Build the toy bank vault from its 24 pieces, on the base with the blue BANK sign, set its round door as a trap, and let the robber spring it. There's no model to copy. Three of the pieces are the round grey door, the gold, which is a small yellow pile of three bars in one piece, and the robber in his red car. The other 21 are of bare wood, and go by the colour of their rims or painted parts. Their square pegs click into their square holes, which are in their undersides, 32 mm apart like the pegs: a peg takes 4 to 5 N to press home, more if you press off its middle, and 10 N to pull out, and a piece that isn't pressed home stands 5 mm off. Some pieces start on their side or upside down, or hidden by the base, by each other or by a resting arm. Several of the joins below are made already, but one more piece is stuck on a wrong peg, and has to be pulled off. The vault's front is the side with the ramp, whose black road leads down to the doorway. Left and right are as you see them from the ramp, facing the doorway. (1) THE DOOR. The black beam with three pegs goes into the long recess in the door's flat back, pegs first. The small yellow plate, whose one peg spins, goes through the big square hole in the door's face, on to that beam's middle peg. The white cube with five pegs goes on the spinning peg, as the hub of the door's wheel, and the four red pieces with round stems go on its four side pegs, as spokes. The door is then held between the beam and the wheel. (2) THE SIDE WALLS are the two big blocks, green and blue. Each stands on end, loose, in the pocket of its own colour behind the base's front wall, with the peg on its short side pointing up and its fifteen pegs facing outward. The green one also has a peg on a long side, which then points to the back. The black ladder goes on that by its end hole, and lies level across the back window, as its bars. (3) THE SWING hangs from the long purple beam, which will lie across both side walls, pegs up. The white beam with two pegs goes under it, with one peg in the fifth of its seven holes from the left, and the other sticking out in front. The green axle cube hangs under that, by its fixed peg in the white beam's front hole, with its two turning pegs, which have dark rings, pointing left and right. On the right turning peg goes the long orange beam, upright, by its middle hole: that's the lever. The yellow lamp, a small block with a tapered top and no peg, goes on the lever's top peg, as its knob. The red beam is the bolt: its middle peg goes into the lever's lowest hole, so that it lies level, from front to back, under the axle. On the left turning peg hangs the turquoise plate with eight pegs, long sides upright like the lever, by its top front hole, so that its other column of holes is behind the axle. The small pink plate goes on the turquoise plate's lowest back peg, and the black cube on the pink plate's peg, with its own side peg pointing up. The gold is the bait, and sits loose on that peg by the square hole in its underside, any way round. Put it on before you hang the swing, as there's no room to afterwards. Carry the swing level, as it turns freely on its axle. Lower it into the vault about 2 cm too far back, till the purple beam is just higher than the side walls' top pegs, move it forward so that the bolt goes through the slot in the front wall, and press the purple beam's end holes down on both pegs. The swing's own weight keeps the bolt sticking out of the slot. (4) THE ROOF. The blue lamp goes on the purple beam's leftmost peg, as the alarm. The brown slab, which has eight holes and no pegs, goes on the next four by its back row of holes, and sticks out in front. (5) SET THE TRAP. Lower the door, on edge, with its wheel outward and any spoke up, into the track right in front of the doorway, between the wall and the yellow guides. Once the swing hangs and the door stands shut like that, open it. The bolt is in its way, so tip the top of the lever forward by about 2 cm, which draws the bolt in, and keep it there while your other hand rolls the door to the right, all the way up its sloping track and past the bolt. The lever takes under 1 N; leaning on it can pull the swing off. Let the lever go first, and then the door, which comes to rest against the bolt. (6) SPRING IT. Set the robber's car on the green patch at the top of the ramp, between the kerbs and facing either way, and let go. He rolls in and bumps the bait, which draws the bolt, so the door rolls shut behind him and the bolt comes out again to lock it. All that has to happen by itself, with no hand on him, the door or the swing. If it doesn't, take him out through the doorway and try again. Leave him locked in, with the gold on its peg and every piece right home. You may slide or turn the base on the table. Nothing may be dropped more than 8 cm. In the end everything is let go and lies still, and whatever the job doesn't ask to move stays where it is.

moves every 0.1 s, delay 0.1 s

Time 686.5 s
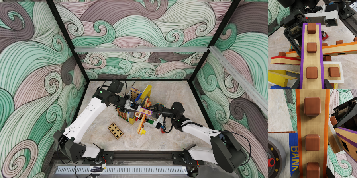C550 R520659336401500514501400504031 L505649333577564499466540415031

hold
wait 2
L502500500
L502500500501500500490
L502500500
hold
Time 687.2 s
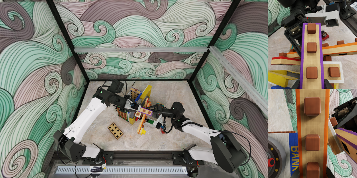C550 R520659336401500514501400504031 L505649333577564499466541415031

hold
hold
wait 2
L501499499501500499490
L503499497502500499490
L504499497
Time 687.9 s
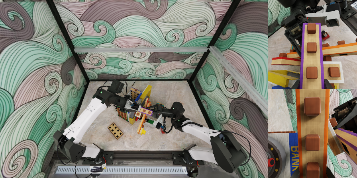C550 R520659336401500514501400504031 L506649333577564500466542416031

L505498498
R500500501 L507497497500501497490
R500500503501501500490 L509495495499503496490
R500499504501502501490 L512493493499504494490
R500499505501503501490 L514490490498506493490
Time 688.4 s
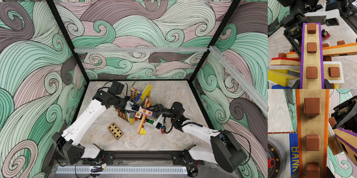C550 R519659336401500514501400504031 L506650333576565502467543416031

R500498506501504501490 L517488488497507492490
R500497508501505501490 L519486486497508490490
R500497509501506501490 L521484484496509489490
R500497510501506501490 L524482482496510487490
R500497511501506501490 L523482482496511487490
